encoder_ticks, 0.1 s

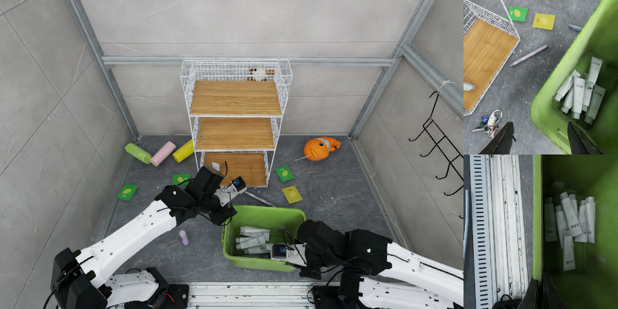R joints 66 48 46 -58 -6 -19, 70 -105 160, 11 50 -86, 99 -8 8, 3. L joints -42 70 61 -44 8 17, 229 72 204, 36 -50 -79, -86 -50 -7, 55. Camera -129 59 883, 65 1 -76, 1 -100 0
2795,2592,2569,1389,1982,1826,3,1572,2845,2743,1546,2135,2245,55

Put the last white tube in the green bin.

2795,2592,2569,1389,1982,1826,0,1621,2816,2704,1675,2102,2207,60
